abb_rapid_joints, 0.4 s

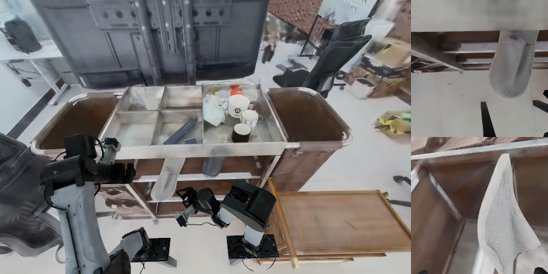R joints 53 99 15 61 -8 -86, 203 81 169, 44 81 -38, 29 27 92, 78. L joints 21 63 91 -91 11 19, 197 272 426, 48 -1 -88, -2 -100 0, 95. Camera -107 -41 958, 66 0 -75, -2 -100 -2
T_ROB_R: MoveAbsJ [53.2,98.9,15.2,61.1,-7.8,-86.3], vmax, fine, tool0;
T_ROB_R: g_MoveTo 77.7;
T_ROB_L: MoveAbsJ [21.0,63.1,91.1,-91.2,10.6,19.3], vmax, fine, tool0;
T_ROB_L: g_MoveTo 94.6;

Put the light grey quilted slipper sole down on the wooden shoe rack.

T_ROB_R: MoveAbsJ [55.8,107.1,14.2,75.3,-9.8,-93.2], vmax, fine, tool0;
T_ROB_R: g_MoveTo 75.6;
